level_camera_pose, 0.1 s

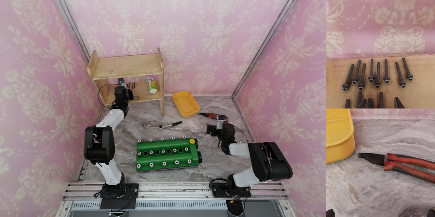R 354 797 503, -3 44 90, 100 2 3, 95. L -253 624 673, -13 25 96, 99 0 14, 29. Camera 885, 0 77 63, 100 0 0
R588699376497544590600502503095 L437656418487525596599500514029

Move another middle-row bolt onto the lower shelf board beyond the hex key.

L438654413486526595599500515030
